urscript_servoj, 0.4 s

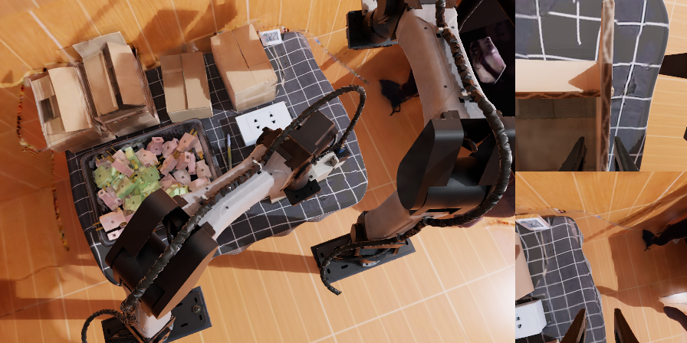R joints -18 94 85 -52 -2 -5, 388 -343 188, 46 -10 -88, -21 -98 0, 27. L joints -63 112 80 -46 8 19, 168 -143 47, -3 -24 -97, -99 -12 5, 27. Camera -9 12 808, 30 -10 -95, -33 -95 0
servoj([-0.3070, 1.6372, 1.4764, -0.9150, -0.0432, -0.0808]) # right
rq_move(180) # right
servoj([-1.0928, 1.9576, 1.3958, -0.8067, 0.1361, 0.3384]) # left
rq_move(180) # left

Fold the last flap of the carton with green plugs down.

rq_move(182) # right
servoj([-1.0791, 1.8648, 1.6465, -1.1517, 0.1403, 0.3588]) # left
rq_move(181) # left
